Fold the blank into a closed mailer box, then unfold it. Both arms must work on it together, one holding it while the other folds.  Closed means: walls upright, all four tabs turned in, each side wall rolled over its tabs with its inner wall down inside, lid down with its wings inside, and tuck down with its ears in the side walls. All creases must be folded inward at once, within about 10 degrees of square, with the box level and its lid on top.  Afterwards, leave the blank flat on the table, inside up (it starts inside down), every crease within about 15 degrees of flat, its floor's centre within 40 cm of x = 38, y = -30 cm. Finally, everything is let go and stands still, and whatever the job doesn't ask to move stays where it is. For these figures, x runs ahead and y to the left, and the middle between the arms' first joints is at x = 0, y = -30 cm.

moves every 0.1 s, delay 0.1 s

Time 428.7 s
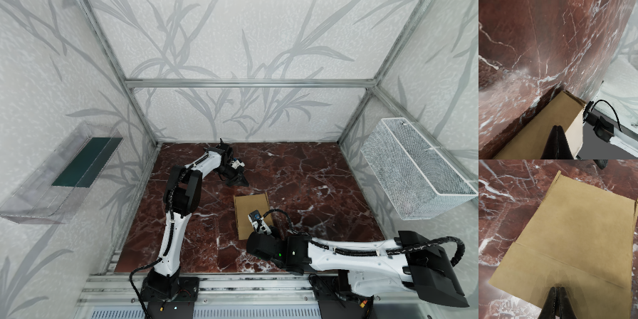C550 R516678306471575559588496548000 L511685363576561479564423504000

R492494501499498504500 L496520501497499502500
R492494501499499504500 L495521500497499502500
R492494501499499504500 L495521500497499502500
R493495501499499504500 L495521500497499502500
R494496500499499504500 L495521500497499502500
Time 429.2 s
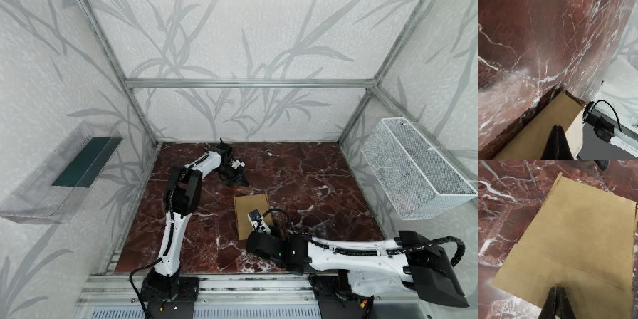C550 R516677306471575559588497548000 L511685363576561479564423504000

R495496500499499503500 L495521500497499502500
R495496500499499503500 L496519500497499502500
R495496500500499503500 L496515500498500502500
R495496500500499503500 L498508501
R495496501500499503500 L499502501
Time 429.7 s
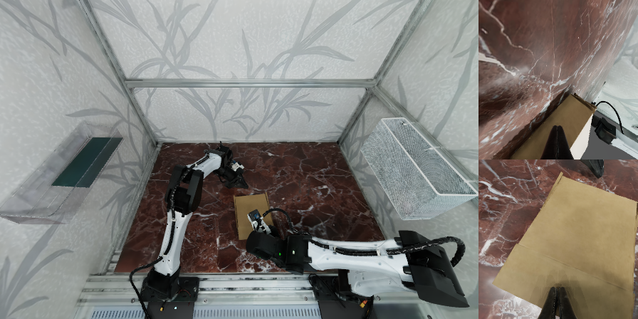C550 R516677306470576558588497548000 L510690363575562477564424507000

R495496501500499503500
R496496500500499503500
R496496500500499503500
R496496500499499503500
R496496500499499503500
R496496500500499503500
R496496501500499503500 L499501502
R496496501500499503500 L499501502
R497497498500506503514 L501503498505505501500
R498498496500512503512 L502505494509511501500
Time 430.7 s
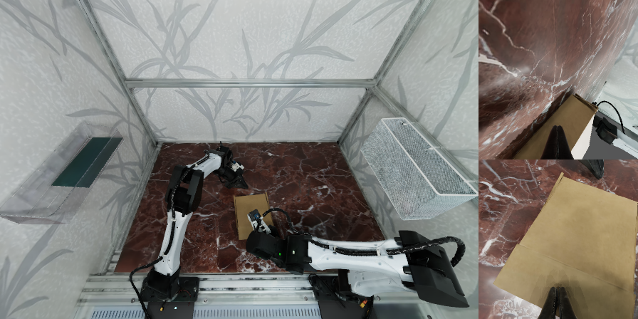C550 R515677306470576558588498548001 L510690363575562477564424505000

R500498495500518502522 L503506491512516501500
R503499494500521502513 L504508489514519501500
R508499495501523501520 L506508486515521501500
R511500495501524501513 L507508484515522500500
R512500495502525500519 L506508484515522500500
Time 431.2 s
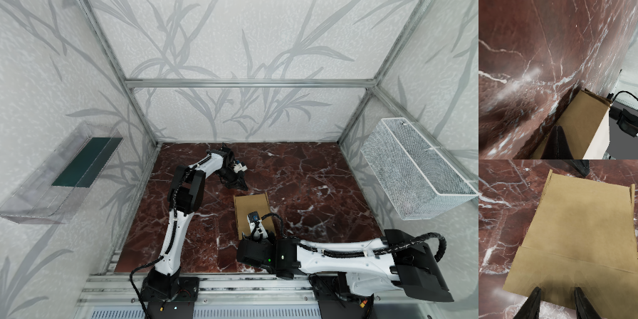C550 R514677303480576562595500531033 L510693361571566474563425483000

R513500495502525500513 L505508485515521500500
R513507498502519499507 L504508486511515501500
R513514501502512499500 L503507486507510501500
R512520502502507499500 L502507484503505501500
R510523502502504499500 L502505485502503501500
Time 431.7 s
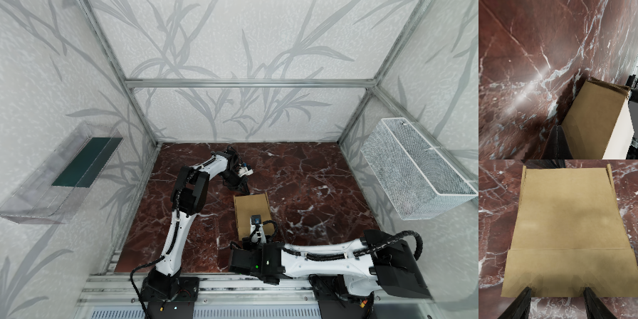C550 R514680302493576565600501510049 L511696356565569469558428461000

R508523503502502499500 L503498491503502500500
R505520504 L503495496504502501500
R503517505 L503495496503502501500
R503517505 L503495496503502501500
R504519508 L503495496503502501500
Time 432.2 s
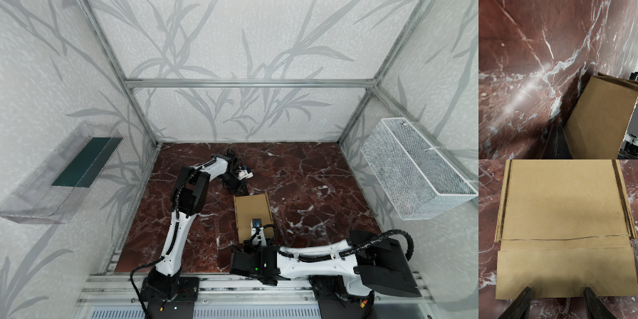C550 R516687302494576565600500508049 L511698354566568468557427461000

R504521512 L503495496503502501500
R504516516 L503495495503502501500
R504511517 L503495496502502501500
R504505513 L502495496
R504503510 L501495497
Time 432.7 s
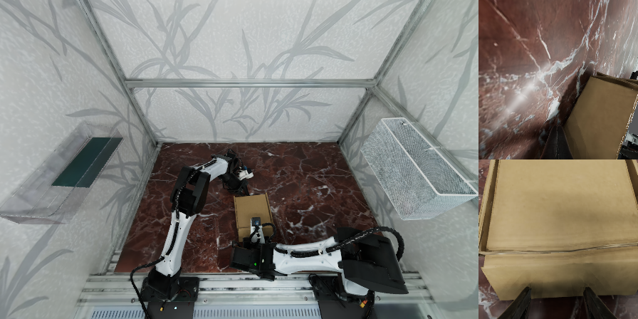C550 R515693306494575566600502507049 L512698354565569468557428460000

R505503509 L501495497
R505503510 L501495497
R505503511 L501495497
R506503509 L501496497
R505503509 L501496497
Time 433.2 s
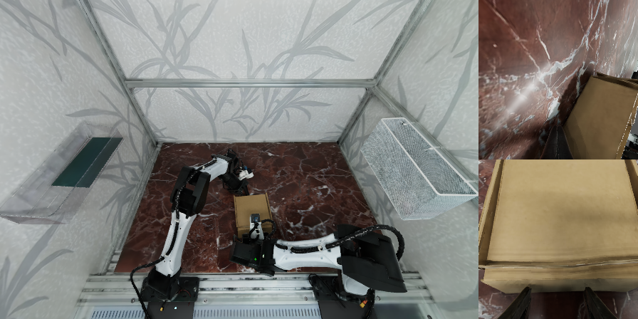C550 R514692309494575566600502508049 L512698354565570469557429459000

R505502509 L501496497
R505502509 L501496497
R505502508 L501496496
R505502508 L501496496
R505502507 L501496495
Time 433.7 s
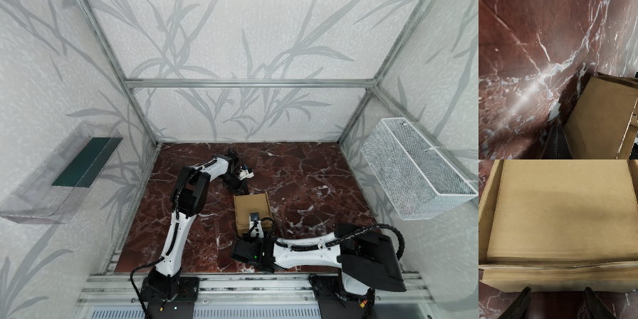C550 R514693310494575566600501509049 L512698354564571470557430457000

R505502507 L501496495
R505502507 L501496495
R505502507 L501496495
R505502507 L501496495
R505502507 L501496495
R505501502 L501495496
R505500496 L501495498
R505499491 L501495498
R505498487 L500495500
R506501485 L501495502
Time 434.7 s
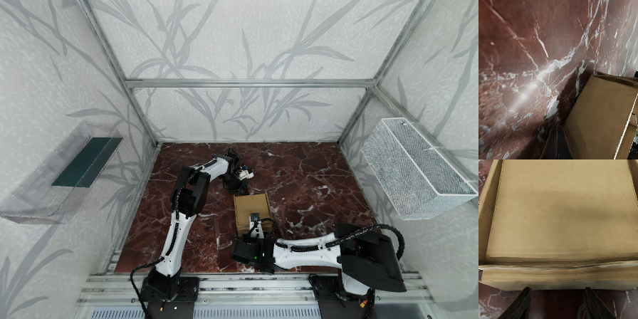C550 R514693309494575565600501509049 L511698353563571468558430459000

R506504485 L502494506
R506506490 L502494509503499498500
R508509496502502498500 L503494509503499497500
R510509502502502497500 L503493510504499497500
R509507506502501497500 L503493509504499497500
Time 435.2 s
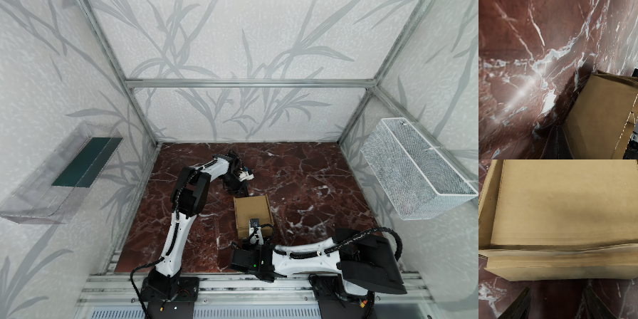C550 R514694305493576565600502508049 L511697351562570466558429460000

R508504509502501498500 L503493509504499497500
R507502511 L503493509504499497500
R507502513502501497500 L502495509503499497500
R507502512501500497500 L501496509503498498500
R506502510501500497500 L501497509503498498500
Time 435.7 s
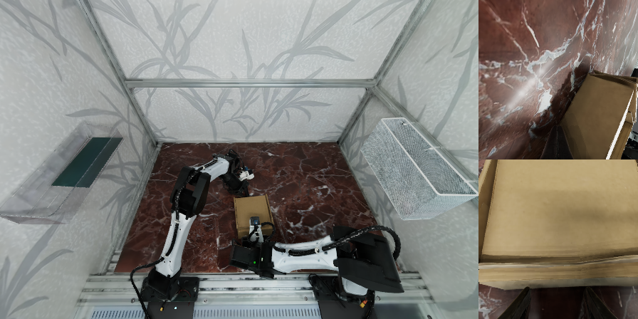C550 R514695307494575565600502507049 L512697351562570466558429460000

R506501511 L501497508503498498500
R505501510 L501497508502498498500
R504501510 L501497508502498498500
R502500509 L502497508502498498500
R501500509 L501497508502498498500
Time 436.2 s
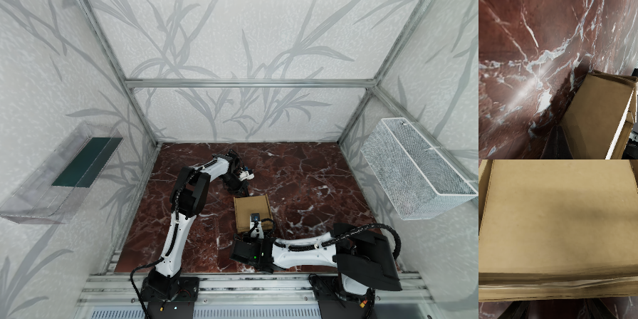C550 R515694310495575566600501507049 L512696351563570467558429459000

R501499510 L501497507502498498500
R501498512 L501497507
R501497510 L500497505
R500497509 L500497504
R500497508 L499497503
